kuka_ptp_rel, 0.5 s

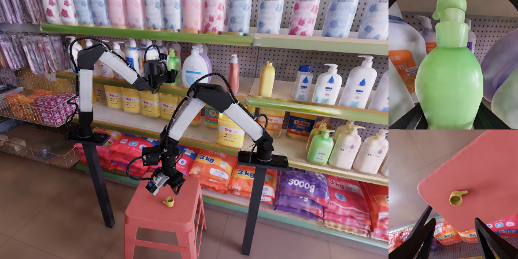R joints 111 135 81 -36 0 -40, -140 -47 43, 0 0 -100, 49 87 0, 70. L joints -55 102 56 46 -43 0, 371 88 390, 98 -21 0, -21 -98 1, 61. Camera -844 -299 774, 84 18 -51, 21 -98 0

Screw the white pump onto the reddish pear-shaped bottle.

R: GRIP(69.3)
L: PTP_REL {A1 -0.98, A2 -3.30, A3 -0.21, A4 -1.02, A5 -1.13, A6 -0.47}
L: GRIP(85.5)
